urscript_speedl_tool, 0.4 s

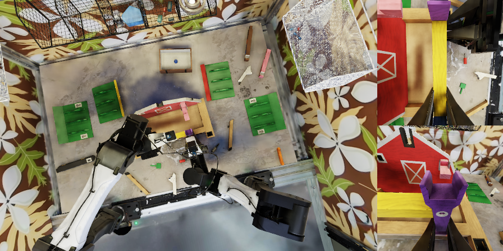R 7 756 27, -25 26 93, 96 -7 28, 18. L -111 714 -2, 41 90 11, 27 0 -96, 20. Camera 867, 0 100 8, 100 0 0

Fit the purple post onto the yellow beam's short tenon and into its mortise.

speedl(in_tool([0.002, 0.000, 0.000, 0.00, 0.00, 0.00]), a=5) # right
rq_move(255) # right
speedl(in_tool([-0.001, -0.001, -0.001, 0.00, 0.00, 0.00]), a=5) # left
rq_move(255) # left
